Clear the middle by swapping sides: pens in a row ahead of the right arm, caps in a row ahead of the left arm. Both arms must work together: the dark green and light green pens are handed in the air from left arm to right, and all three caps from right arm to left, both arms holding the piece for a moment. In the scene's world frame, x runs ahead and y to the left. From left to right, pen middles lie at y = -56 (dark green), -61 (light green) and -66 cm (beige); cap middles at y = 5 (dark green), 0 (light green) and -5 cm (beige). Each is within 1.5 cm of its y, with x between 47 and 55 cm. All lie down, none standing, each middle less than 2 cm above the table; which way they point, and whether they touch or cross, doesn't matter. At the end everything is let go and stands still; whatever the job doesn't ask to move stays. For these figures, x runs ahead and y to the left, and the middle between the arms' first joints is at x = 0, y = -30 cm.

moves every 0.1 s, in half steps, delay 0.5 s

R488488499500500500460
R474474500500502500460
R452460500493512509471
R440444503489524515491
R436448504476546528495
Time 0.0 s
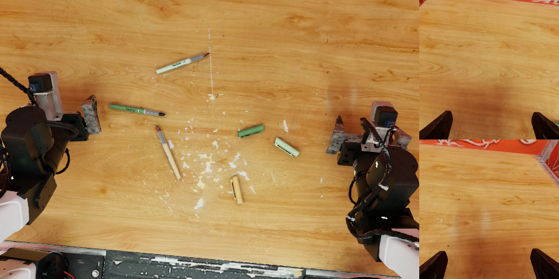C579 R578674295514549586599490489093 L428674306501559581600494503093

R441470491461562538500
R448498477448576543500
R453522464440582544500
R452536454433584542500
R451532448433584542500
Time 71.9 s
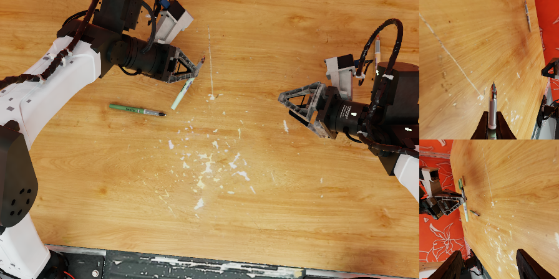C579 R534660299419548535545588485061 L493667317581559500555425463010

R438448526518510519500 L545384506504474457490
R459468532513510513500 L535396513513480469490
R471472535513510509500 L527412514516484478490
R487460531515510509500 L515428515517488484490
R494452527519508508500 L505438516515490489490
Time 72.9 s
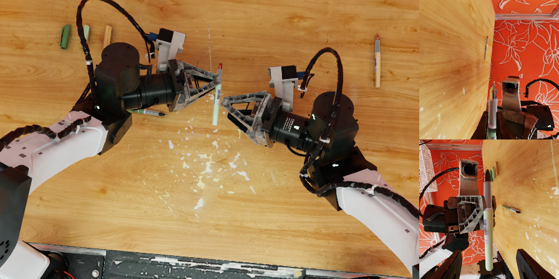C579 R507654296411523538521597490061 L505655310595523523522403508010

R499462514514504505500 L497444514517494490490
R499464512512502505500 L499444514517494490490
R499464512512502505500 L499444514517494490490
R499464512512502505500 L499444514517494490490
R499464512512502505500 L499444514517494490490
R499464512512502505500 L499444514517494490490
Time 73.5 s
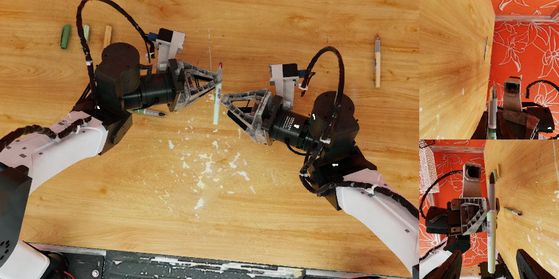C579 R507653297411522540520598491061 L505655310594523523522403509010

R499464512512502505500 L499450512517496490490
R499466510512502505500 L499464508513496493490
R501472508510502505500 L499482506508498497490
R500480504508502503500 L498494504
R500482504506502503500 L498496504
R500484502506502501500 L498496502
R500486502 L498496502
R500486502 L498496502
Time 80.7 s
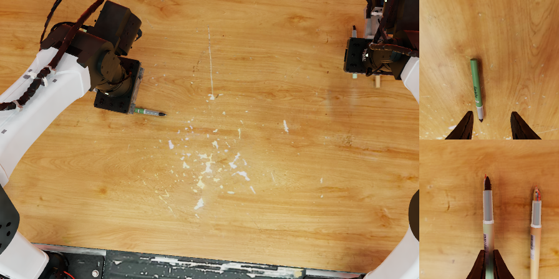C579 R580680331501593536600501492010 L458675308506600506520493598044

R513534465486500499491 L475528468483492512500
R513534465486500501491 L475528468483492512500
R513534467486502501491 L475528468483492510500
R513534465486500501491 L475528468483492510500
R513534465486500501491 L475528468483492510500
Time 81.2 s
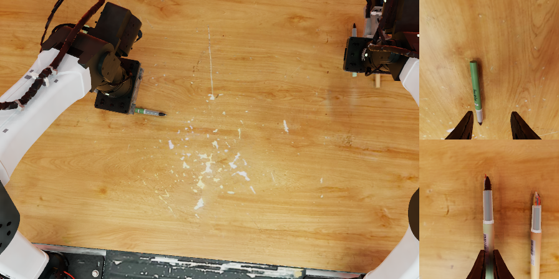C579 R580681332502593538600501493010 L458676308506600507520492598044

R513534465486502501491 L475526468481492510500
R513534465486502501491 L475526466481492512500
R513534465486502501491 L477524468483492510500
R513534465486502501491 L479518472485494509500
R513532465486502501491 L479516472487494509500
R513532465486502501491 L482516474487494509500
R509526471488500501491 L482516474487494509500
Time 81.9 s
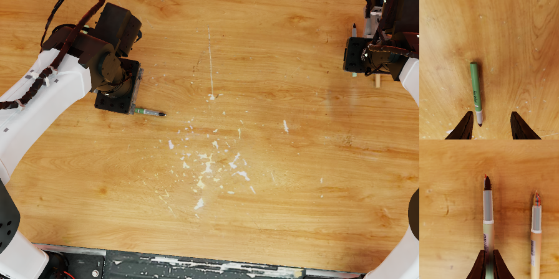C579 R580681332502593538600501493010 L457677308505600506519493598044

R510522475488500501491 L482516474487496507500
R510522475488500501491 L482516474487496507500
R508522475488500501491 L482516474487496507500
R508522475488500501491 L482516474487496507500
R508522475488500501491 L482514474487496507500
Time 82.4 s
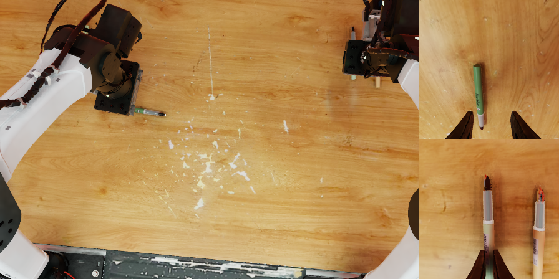C579 R580682331502593536600501493010 L457677307504600505518494598044

R508520475488500501491 L482514474487496507500
R508520475488500501491 L484514477489496507500
R506520477490500501491 L486512479489496507500
R504518478490500501491 L488512481491496507500
R504516478490500501491 L488512481491496507500
R504516478490500501491 L488510481491496507500
R506518473490500501491 L488512481491498507500
R505520467490500501491 L488512481491498507500
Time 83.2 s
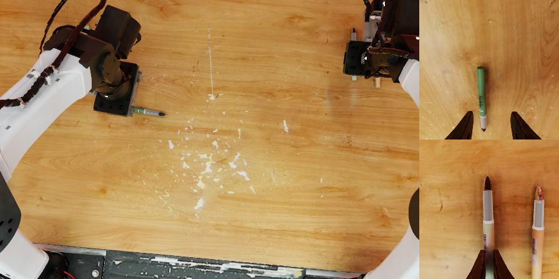C579 R580683331502593536600501492010 L457678306504600504518496598044

R507522463490500501491 L488512481491498507500
R507520467494498501491 L488512481490498505500
R507520469 L488512481490498505500
R507522469492500501491 L488510481490498505500
R500500500500500500491 L488510483490498505500
L488510483490498505500
L490510483490498505500
R506500499 L490510483490498505500
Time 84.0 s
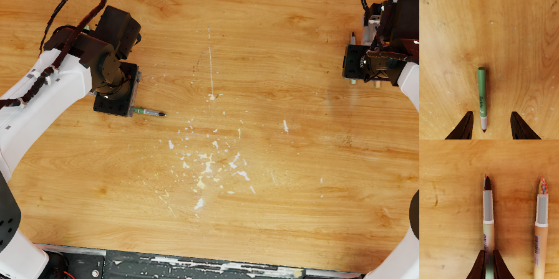C579 R580684329502593536600501493010 L456678306503600504517496598044

R506494499500500500514 L488512481490498505500
R504488500500500500511 L488514481490498505500
R504484498500500500508 L486518479490498505500
R504478498 L486520479490498505500
R504474496 L486520481492498505500
R502474496 L489516487494498505500
R503472494 L491514489494498505500
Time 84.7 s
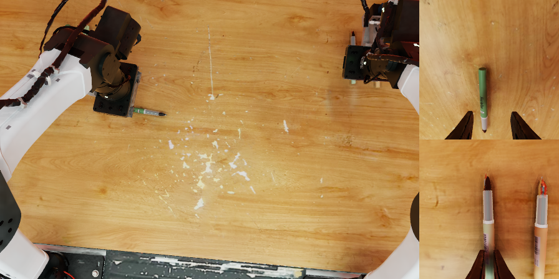C579 R581684329502593537600501493016 L456678306503600503517496598044

R503468494 L491514491
R503466492 L489516489494500505500
R503460494 L489518487494500505500
R503458494 L489520487494500505500
R503460494 L489518489494500505500
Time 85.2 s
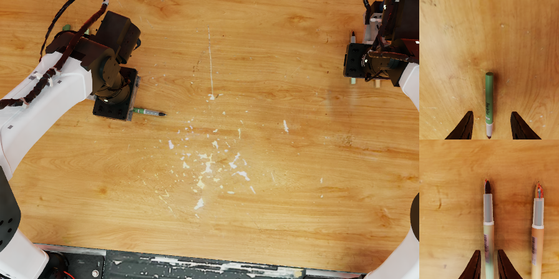C579 R581683330502593537600501493020 L455680304502600501517498599044

R503458494 L489520491494500505500
R503456494 L489524489494500505500
R503452494 L489526489494500505500
R504448496 L489528489494500505500
R503448494 L491528491494500505500
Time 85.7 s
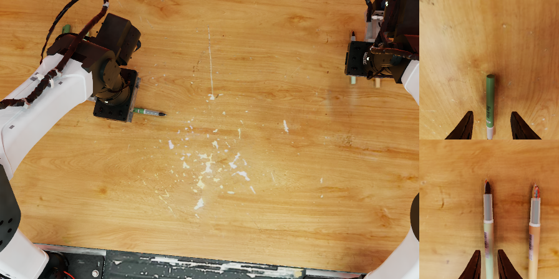C579 R581681330502593536600501493020 L455681304502600502517498599044

R503446494 L491528491494500505500
R503444494 L491528491494500505500
R503442494 L491528491494500505500
R500500500500500500500 L500500500500500500500
R500500500
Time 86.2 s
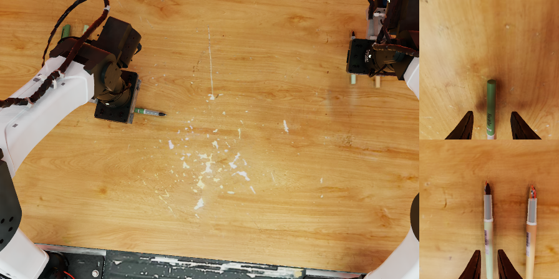C579 R581679330502594535600501493020 L455684304502600502517498599044

hold
hold
hold
R500484496500500500540 L500500500500500500460
R500466496500500500540 L500500500500500500460
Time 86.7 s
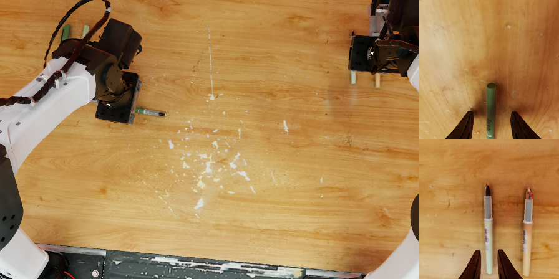C579 R581677330502594535600501493020 L455685304502600502517498599044

R487444489498500504524 L500500498500500500475
R474422482499500506500 L498502496498500500491
R451422468499498514500 L498498496498500500491
R434424454500498522500 L497496494498500500491
R419428447501498532500 L497474494
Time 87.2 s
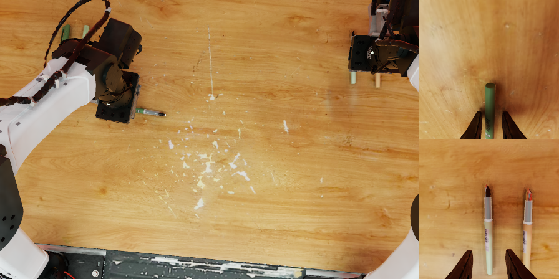C579 R581677331502594535600501493048 L455685304503600502517497599017

R414440441498498542500 L497452494
R410456438495496553500 L502426496502504498491
R408464436493494561500 L506406499505508493491
R404462436494492569500 L518398500520522478491
R400452441497492575500 L530402499529536465491
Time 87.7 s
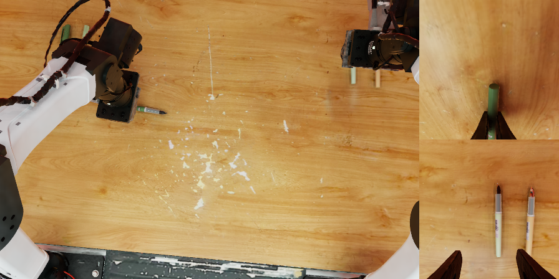C579 R575668329497594535600505494061 L455685305503600503517497599010

R401446447499492578500 L548414500540548454491
R401442451501492580500 L563430508546554448491
R403438452503492582500 L580444519551560443491
R406436454503492582500 L593446530557562439491
R406430454505492584500 L600442535561564436491
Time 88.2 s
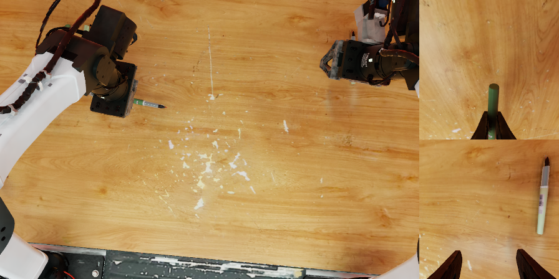C579 R561664319469590531594534496061 L457674306508599508522490597010

R406426456505492584500 L604434537566566432491
R408424458507492578500 L606424539570566430491
R406420460509490574500 L606418537572566429491
R404420460510488565500 L607412535574566429491
R406420462511490559500 L605416531574566429491
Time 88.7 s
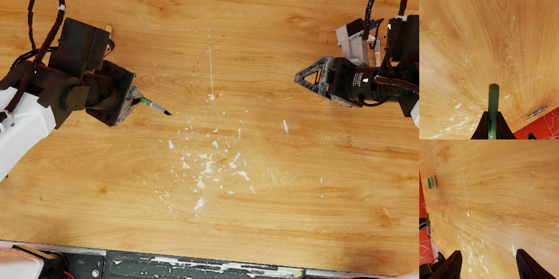C579 R545661310433569527571571496061 L466666305540589523541460582010

R409424470512490547500 L602426521570564432491
R410428476513492539500 L599426511568564434491
R419434489515494529500 L595424502559552445491
R427446496514496521500 L587424490550542455491
R446460507511500513500 L575424485539530468491
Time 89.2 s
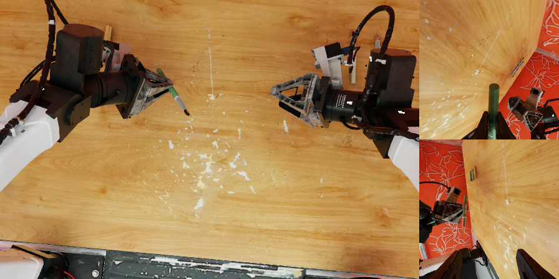C579 R527657300410535526535593493061 L484659310580554525540420544010

R463478509507502509500 L559430489530520477491
R481492510503502506500 L538442497523512484491
R491494507 L524454502517508486491
R494490505 L516462503513506489491
R494488503 L514466503513506491491
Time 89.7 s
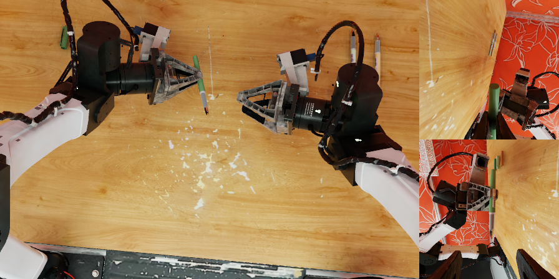C579 R512650297405521523520598497061 L497656312595528514525405517010

R494490501 L514468501513506491491
R494490501 L514468501513506491491
R494490501 L514468501513506491491
R496490500 L514470501513506491491
R496490500 L514470499513508493491
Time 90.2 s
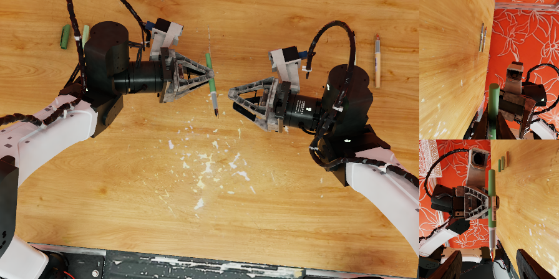C579 R509649298405518524518598497061 L501652311597522511521403511010

R496490500 L514472499511508493491
R494490501 L514472499511508493491
R496490500 L514472499511508493491
R496492500 L514472499511508493491
R496492500 L514472499511508493491
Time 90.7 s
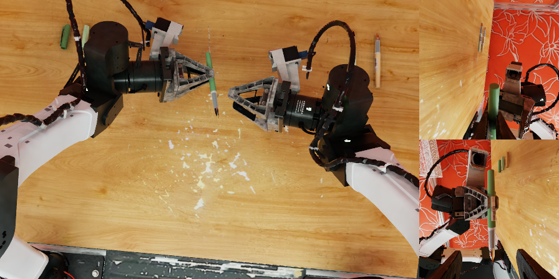C579 R509649299405518524518598497061 L501652311597522512521403510010

R496492500 L512476499511506493491
R496492500 L510484497510504495491
R496492500 L506492497506502497491
R496494498 L502496500
R496494498
R498496500 L500496500
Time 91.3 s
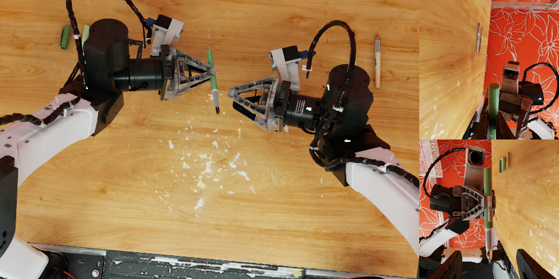C579 R509649299405518524518598497061 L502650311597520511519402508010

L502496500
L502496500
L502496500
hold
hold
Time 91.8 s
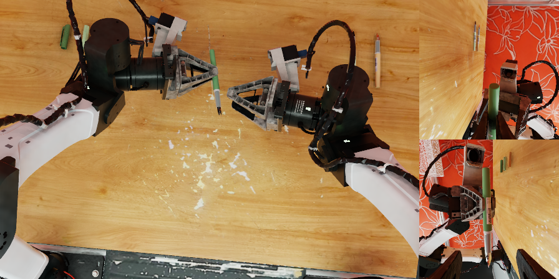C579 R509649299405517524518598499061 L503649311598519510518402506010

R483500508500500500493 L500496500
R465500513500500500493
R459502518500500500486
R465502517500502500486
R485502515502504500486
R495498510502506500486
R501498508502504500486
R501498506502504500486
R500498504500502500486
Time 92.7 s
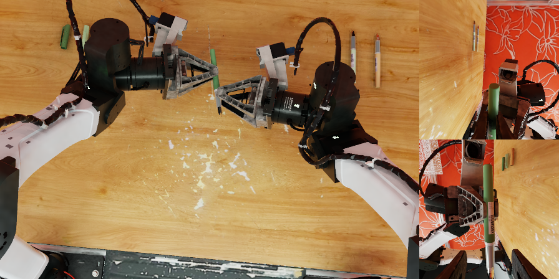C579 R503649300404517522517598499043 L503648311598518510518402505010

R500500504500502500486
R500500504500502498489
R500498502502502500492
R500498502502502500493
R500498502502502500493
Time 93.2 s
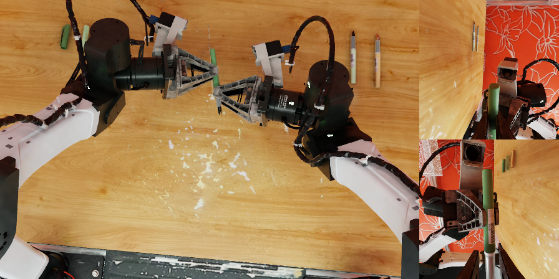C579 R502649301404517523517598499020 L503648311598518510518402505010

R500498502500502500495
hold
hold
hold
hold
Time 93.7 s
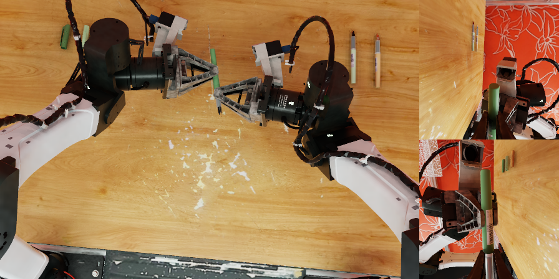C579 R502649301404517524517598499009 L503648311598518510518402504010

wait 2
R502498502502502498490 L498502500500500500536
R506498501 L496502500500500500536
R528500504 L474498496500500500526
R553502505 L451494494
R587510512501498488492 L429494486498500504500
R612516518500498476492 L416484481503500508500
R618522522502498454492 L415486471505500516500
R614526520500494436492 L418498461506502524500
R614540512497494418492 L420518453505500538500
R617562506490496407492 L419532447502500548500
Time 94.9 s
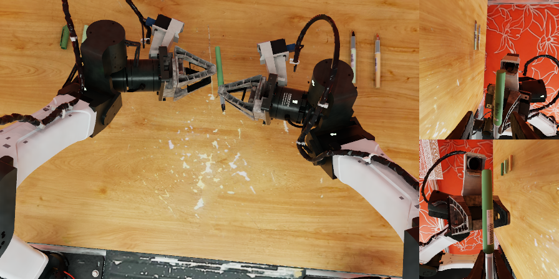C579 R506650303405518526518598498009 L500650310598519510519402505044

R625590503481500399492 L417538447503496558500
R632610498475504396492 L413538451506494566500
R636608498473506396492 L412536454508494572500
R641590504477506396492 L408536454511492573500
R641584510481506399491 L404536454511492575500
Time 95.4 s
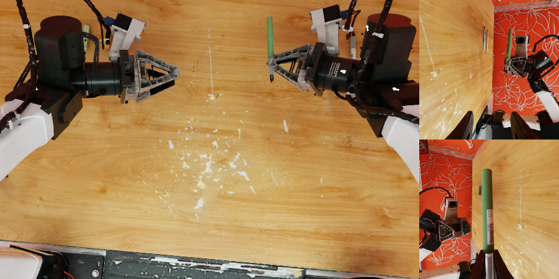C579 R528648317417543536547588504009 L483647307594530514530405499044

R642584514481508401491 L400536457511490575500
R621604503483506417491 L398540455506490572500
R602616499482504433491 L395544453504488568500
R567608488486500457491 L403546452501490558500
R541598486490498475491 L410542458500490550500
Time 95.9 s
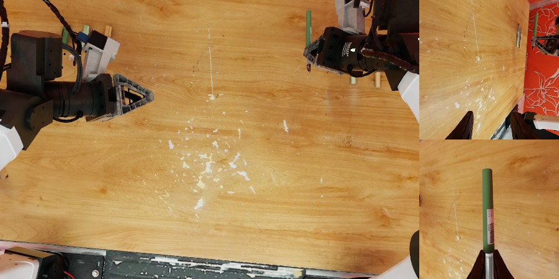C579 R552660327464585538592540496009 L468652298574563521566425493044

R523576484491498487491 L427530468499492538500
R515558489493498493491 L440524475499492530500
R511540487494498497491 L458516482498494520500
R509532483492496497491 L471514487495494512500
R506528479490496497491 L479510490495494508500
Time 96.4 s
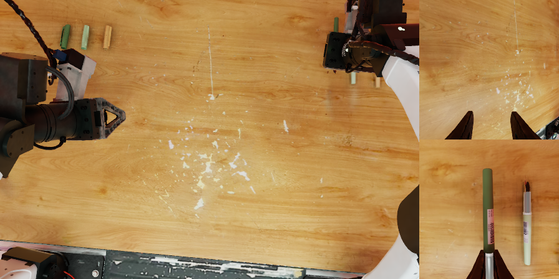C579 R568678330500594534600504491009 L453657291547583530588454491044

R506528477490496497491 L483508491495496507500
R508528475488496499491 L485508489495496507500
R506528473488496499491 L487508491494494505500
R505528471486498499491 L487508491494494505500
R506528473486498499491 L487508491494494505500
